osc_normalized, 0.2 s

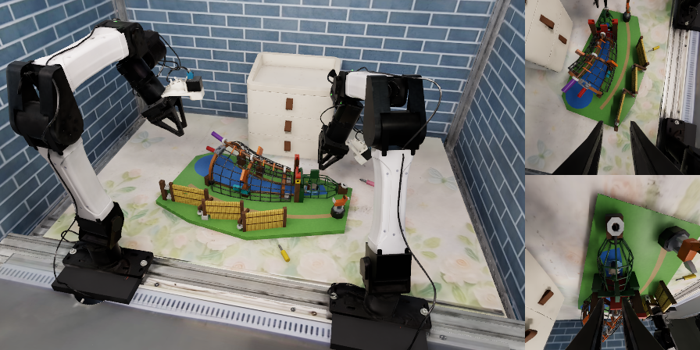R 363 -156 113, -6 29 -95, -99 -14 2, 23. L 251 196 249, 7 -49 -87, -99 -16 1, 36. Camera -467 -153 704, 77 15 -62, 20 -98 0

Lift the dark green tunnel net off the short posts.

[-0.018, 0.020, -0.024, -0.010, 0.014, 0.013, 0.50, 0.000, 0.000, 0.000, 0.000, 0.000, 0.000, 0.19]
